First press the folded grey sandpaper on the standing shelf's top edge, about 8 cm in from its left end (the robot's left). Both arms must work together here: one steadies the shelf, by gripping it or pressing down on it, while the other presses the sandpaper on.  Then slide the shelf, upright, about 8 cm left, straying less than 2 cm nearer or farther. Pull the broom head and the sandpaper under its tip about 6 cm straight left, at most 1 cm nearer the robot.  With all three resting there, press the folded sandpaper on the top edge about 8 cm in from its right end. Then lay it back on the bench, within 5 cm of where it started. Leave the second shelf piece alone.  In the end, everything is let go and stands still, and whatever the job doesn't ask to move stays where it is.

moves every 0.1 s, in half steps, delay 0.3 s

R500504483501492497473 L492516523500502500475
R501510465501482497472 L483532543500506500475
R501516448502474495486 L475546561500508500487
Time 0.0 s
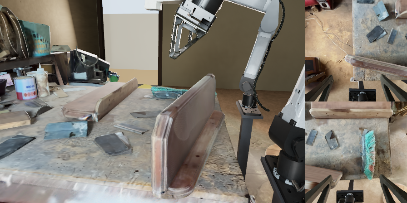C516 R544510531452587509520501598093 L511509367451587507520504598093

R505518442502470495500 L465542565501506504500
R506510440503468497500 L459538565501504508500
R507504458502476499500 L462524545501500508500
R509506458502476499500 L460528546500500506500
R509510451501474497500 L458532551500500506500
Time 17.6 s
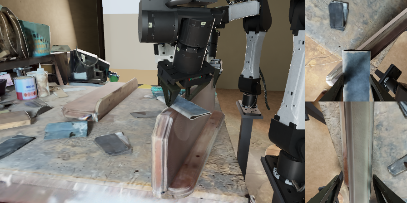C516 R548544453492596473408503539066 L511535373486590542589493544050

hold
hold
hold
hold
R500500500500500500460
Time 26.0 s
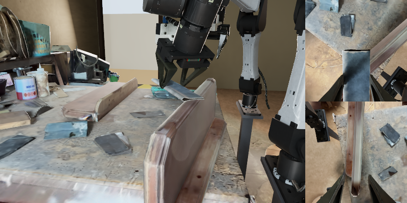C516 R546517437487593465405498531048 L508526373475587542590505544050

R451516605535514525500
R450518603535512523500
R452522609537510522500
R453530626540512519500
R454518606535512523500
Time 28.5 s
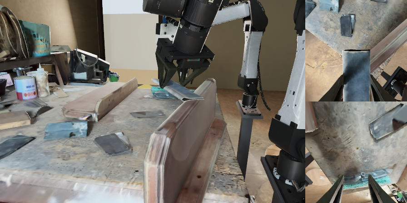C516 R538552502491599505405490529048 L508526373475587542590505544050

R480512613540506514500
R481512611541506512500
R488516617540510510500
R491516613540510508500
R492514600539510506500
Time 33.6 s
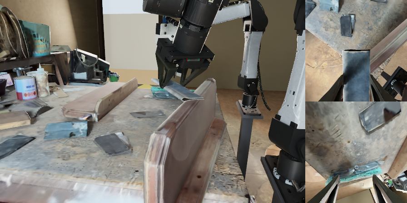C516 R534548504485597518406480528066 L508526373475587542590505544050

R521460421487504494500
R519474434489502494500
R523478437487504494500
R525476437486506497500
R521466423484504502500
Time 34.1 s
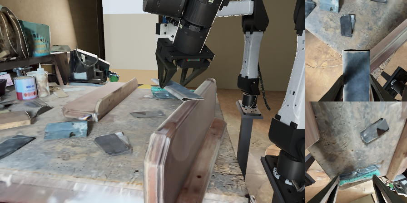C516 R535539490483598511406480529066 L508526373475587542590505544050

R516474436486502503500
R516476436486504501500
R515474434484504502500
R512464422480504504500
R513472435484502502500
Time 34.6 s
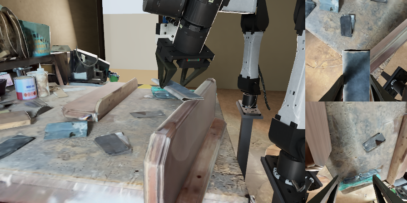C516 R537533478480598503407480531066 L508526373475587542590505544050

R514474437483502500500
R514474432481502501500
R514466420477502502500
R512472433482502503500
R510472434481502501500
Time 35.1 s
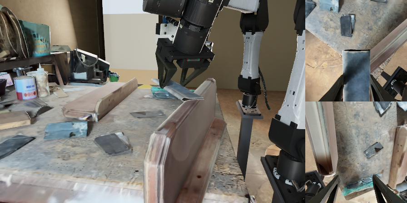C516 R538527466477597494408480533066 L508526373475587542590505544050

R512472431480502499500
R510466417477500501500
R512474433481500501500
R513484430481500497500
R513492424482500492500
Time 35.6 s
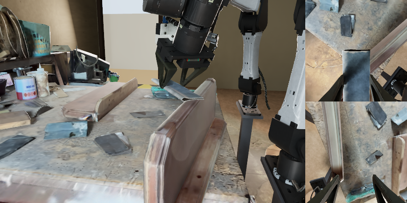C516 R539520453474595484408481536066 L508526373475587542590505544050

R510492406479500489500
R513520413485500482500
R515538434489500478500
R513550456496502478500
R511546463496500480500
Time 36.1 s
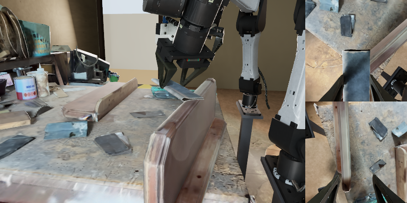C516 R540517438476593474408486536066 L508526373475587542590505544050

R509536468496500484500
R511534474497498488500
R511530479498498490500
R511530483497498493500
R507530484497498493500
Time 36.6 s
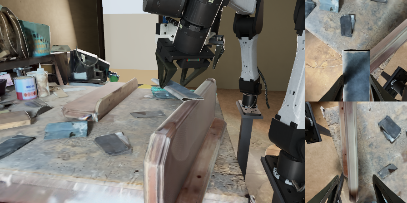C516 R541524432486595473407497538066 L508526373475587542590505544050

R507532484497498493500
R505526485498498494500
R505526485498498494500
R504522488498498494500
R504520488
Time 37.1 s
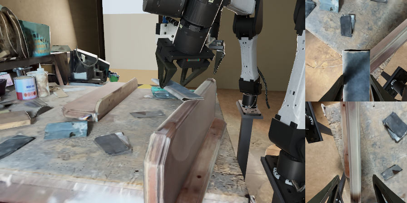C516 R541528431490596474407500538066 L508526373475587542590505544050

R504516488
R506516487
R506516489
R506514489
R503512492
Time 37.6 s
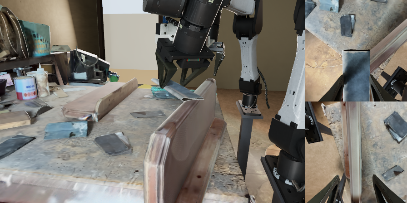C516 R541529431491596474407501538066 L508526373475587542590505544050

R503504492
R502502495
R503502497
hold
hold
